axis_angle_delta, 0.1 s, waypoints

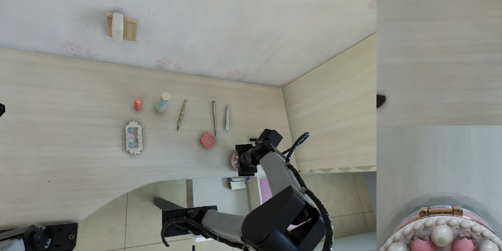R 203 -451 23, -2 -26 -96, -100 2 1, 80. L 279 269 309, 47 -2 -88, -4 -100 1, 93. Camera 146 8 705, 27 -32 -91, -4 -95 32

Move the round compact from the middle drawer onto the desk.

right position: 0.0 0.1 0.0; rotation: 0.53 -0.76 -0.37 0.4; gripper: 9.3
left position: 0.0 0.0 0.0
